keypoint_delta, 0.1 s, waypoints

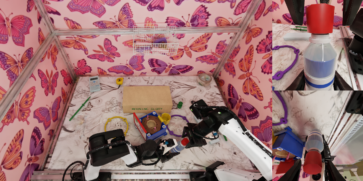R 230 715 265, -38 92 -9, 10 -5 -99, 49. L 198 801 259, 95 22 21, 22 -1 -98, 46. Camera 880, -1 77 64, 100 1 0

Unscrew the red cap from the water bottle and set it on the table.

R500501502503503505503502496 L500499501490502544510501454
